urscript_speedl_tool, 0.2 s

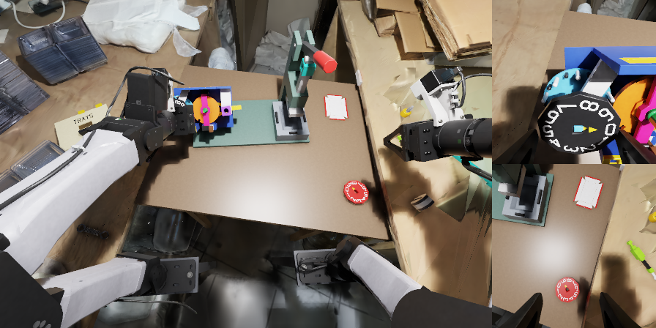R 333 372 228, -11 85 51, 98 -1 22, 58. L -184 468 349, -3 71 70, 100 -1 5, 77. Camera 599, 1 91 41, 100 -1 0

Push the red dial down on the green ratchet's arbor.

speedl(in_tool([-0.068, 0.008, 0.054, -0.14, -0.18, 0.36]), a=5) # right
rq_move(6) # right
speedl(in_tool([-0.027, -0.001, -0.060, -0.06, -0.14, 0.10]), a=5) # left
rq_move(44) # left
